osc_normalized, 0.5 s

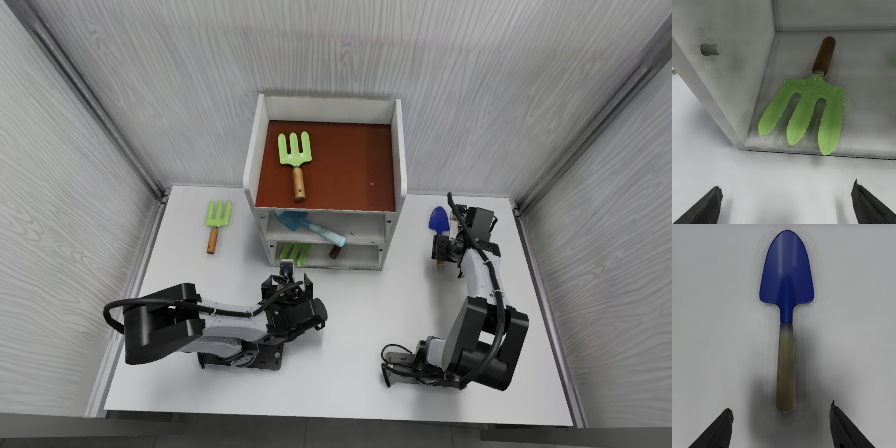R 309 -285 85, 48 0 -88, -1 -100 -1, 64. L 197 142 42, 88 14 -46, 13 -99 -5, 86. Camera -155 0 976, 50 3 -87, 9 -100 2

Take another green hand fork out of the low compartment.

[0.000, 0.000, 0.000, 0.000, 0.000, 0.000, -0.40, 0.014, -0.062, -0.058, 0.006, -0.064, -0.001, -0.88]
